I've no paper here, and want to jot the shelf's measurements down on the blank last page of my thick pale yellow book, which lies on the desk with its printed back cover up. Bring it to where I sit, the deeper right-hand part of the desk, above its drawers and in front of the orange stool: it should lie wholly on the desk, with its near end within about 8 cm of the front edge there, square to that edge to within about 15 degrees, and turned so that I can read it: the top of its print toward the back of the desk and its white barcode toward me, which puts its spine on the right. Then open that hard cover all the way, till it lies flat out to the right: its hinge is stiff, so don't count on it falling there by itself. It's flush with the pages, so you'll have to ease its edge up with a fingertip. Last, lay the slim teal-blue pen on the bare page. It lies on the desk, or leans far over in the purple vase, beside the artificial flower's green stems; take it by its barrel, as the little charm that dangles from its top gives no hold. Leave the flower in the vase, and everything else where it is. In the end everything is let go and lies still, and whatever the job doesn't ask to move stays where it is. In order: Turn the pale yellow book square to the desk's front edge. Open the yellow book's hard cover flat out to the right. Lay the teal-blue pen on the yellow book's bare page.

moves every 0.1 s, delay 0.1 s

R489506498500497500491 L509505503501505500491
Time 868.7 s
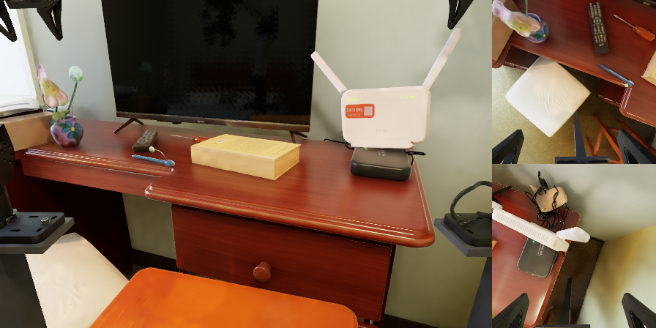C520 R613493422502587549600500497095 L391495429502590544600499498095

R479512497501494500491 L518511507502511499491
R467517495501490500481 L527516510503516499483
R463517495503489501486 L532514512505520498487
R469512498504492501492 L530508512506519498493
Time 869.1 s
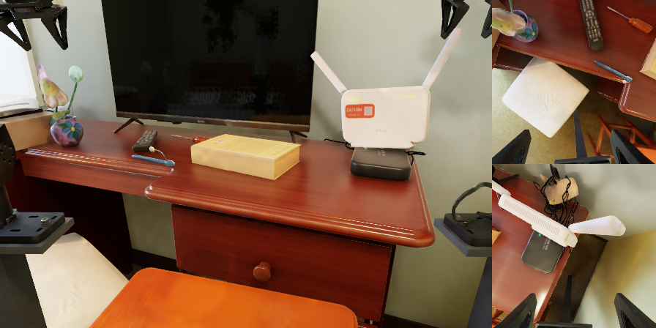C520 R606498421498588547600500506076 L396500431506591542599498489077

R469513499504492501485 L530506513507520497488
R467514500504492501486 L532507513507520497488
R468514500504492501493 L531508512507519497493
R468514500504492501486 L532509512507520497487
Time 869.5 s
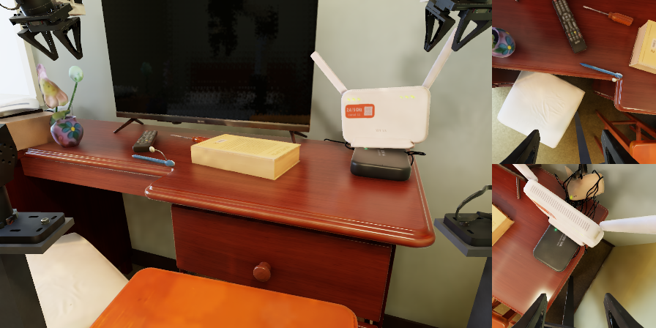C520 R594504419491588546598500519058 L404505434515589542596498471062

R467514501505493502486 L532509513507521497488
R469513502504493502492 L531508512507520497493
R468515503504493502488 L533511513506521496488
R466515506505493502488 L534514514505521496488
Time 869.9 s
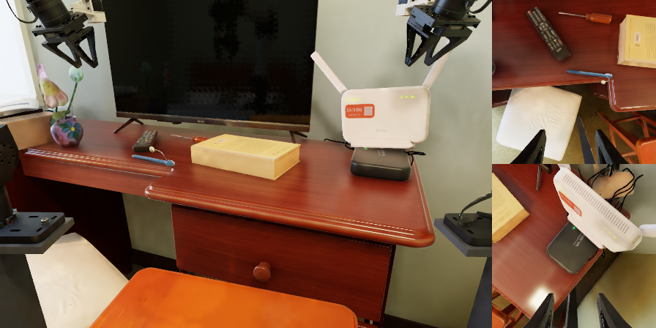C520 R583511417485588546595500532039 L414509436525587542588498453045

R468516506504493502493 L532515514504520496494
R468516508504493502489 L534516514505521496489
R467517511505493503490 L536516514505522496490
R468518512504493502495 L534515512505520496494
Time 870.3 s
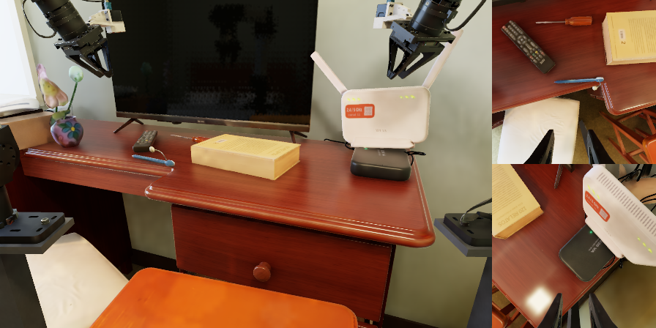C520 R572517417479587545591500542023 L422515440534586539578498437029

R467521514503493502492 L536517513505521496491
R466520517504493502492 L537519513505521496491
R468519516504493503495 L535517512505520496495
R468520518504493503494 L537520512505521495492
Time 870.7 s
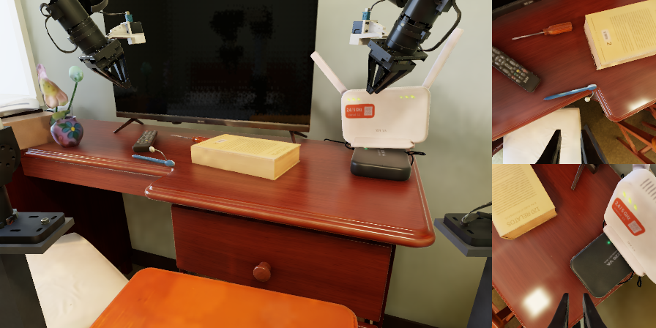C520 R562525420475587543586500550015 L432522443541585533565498424021

R467520521504492503494 L538521513505521495492
R468519520504492503500 L537520512504521495500
R468520521503491503500 L538522511504521495495
R468520520504491503500 L538522511505521495500
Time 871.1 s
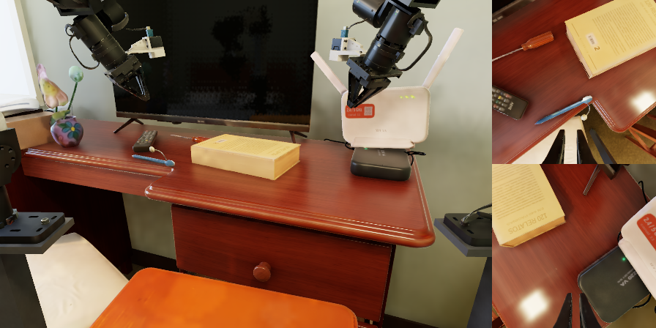C520 R555533425472586542583500555009 L441530447548584527550499414010

R468520520504490503500 L538521511505521495500
R467520519503490503500 L539522511505521495500
R469519518503490503500 L537520511505520494500
R471516517503491503500 L534513512505518494500
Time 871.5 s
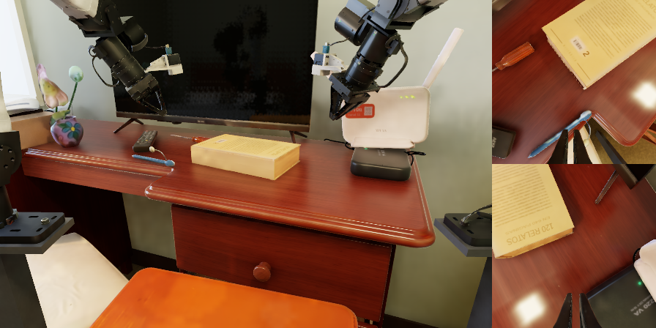C520 R547541431469586540579500561009 L451541449552583518534499406007

R473510515504491503500 L531506512506516494500
R479501512504493504500 L523498510505511494500
R481498511504494504491 L521498507504510494493
R482496511504495504491 L519499505503509495493
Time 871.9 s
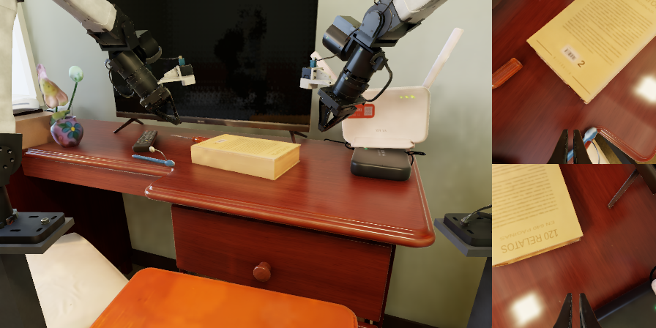C520 R543546433467586539576500565005 L456545451555582515525502403003

R482498510503495503500 L519502505502509495500
R483500509502495503500 L518502504501509495500
R484499508502495503500 L517501503501508495500
R485499507502495503500 L516500503502508495500
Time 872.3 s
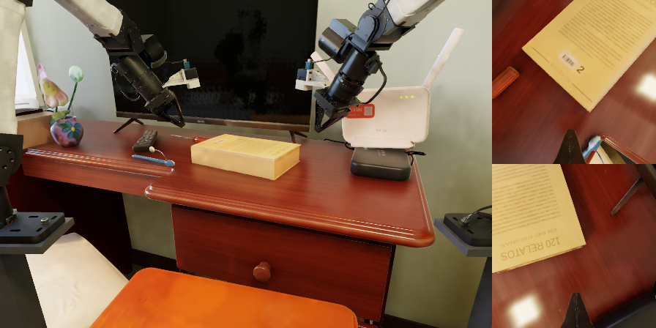C520 R541548435466586539574500567000 L459547453557581513519503402000

R485498507502496503500 L516500502501508495500
R485498507502496503500 L516500503501507496500
R486497506502496503500 L514498503501506496500
R488496505502496503500 L512496501501505496500
